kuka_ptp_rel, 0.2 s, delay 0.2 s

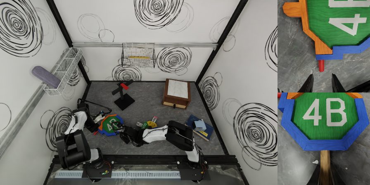R joints 72 118 66 3 12 14, 187 160 14, 41 54 -74, 80 -60 0, 16. L joints 19 78 49 -60 4 58, 204 364 68, 5 -7 -100, -62 -79 3, 34. Camera -137 52 894, 64 -1 -77, 0 -100 1

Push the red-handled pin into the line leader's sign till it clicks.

R: GRIP(0.0)
L: PTP_REL {A1 0.25, A2 -0.51, A3 0.95, A4 -1.08, A5 0.29, A6 0.38}
L: GRIP(35.2)
